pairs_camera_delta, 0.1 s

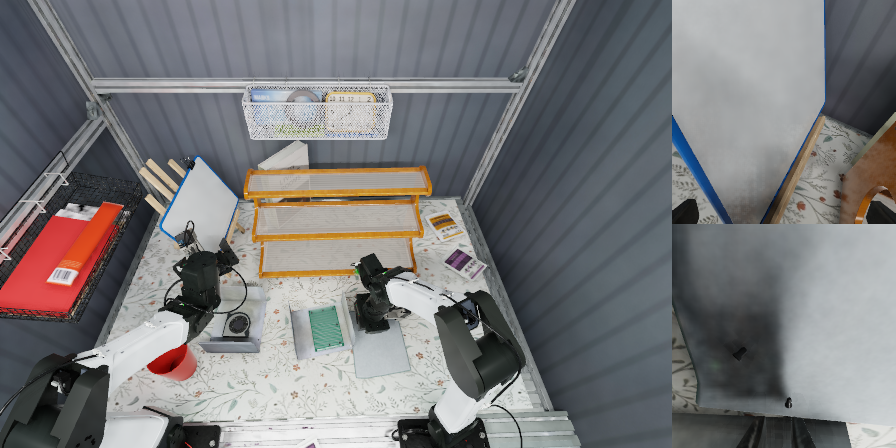R 70 277 873, -27 63 73, 22 78 -59, 15. L -338 67 832, -32 -53 79, 90 -42 9, 92. Camera 880, 1 -64 -77

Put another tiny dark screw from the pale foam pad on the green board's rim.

R: position x=+0 y=+4 z=-1 rotation rx=-0.3 ry=-0.5 rz=+0.8 grip=+1 | L: position x=+0 y=+0 z=+0
